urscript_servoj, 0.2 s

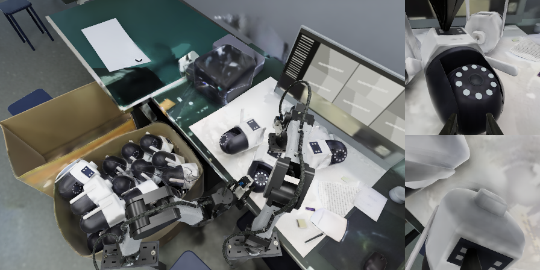R joints -26 103 91 -72 -11 -19, 331 -359 144, 15 13 -98, -10 -98 -14, 0. L joints -71 114 48 52 -12 -2, 200 -242 106, 51 -83 -23, -85 -52 -2, 29. Camera -126 -44 981, 55 -3 -83, -7 -100 -1
servoj([-0.4569, 1.8048, 1.5831, -1.2640, -0.1855, -0.3382]) # right
rq_move(255) # right
servoj([-1.2383, 1.9887, 0.8315, 0.9123, -0.2107, -0.0362]) # left
rq_move(175) # left

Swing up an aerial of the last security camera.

servoj([-0.4257, 1.8377, 1.5784, -1.2523, -0.1612, -0.3073]) # right
servoj([-1.2625, 1.9903, 0.7914, 1.0791, -0.4033, -0.0272]) # left
rq_move(172) # left
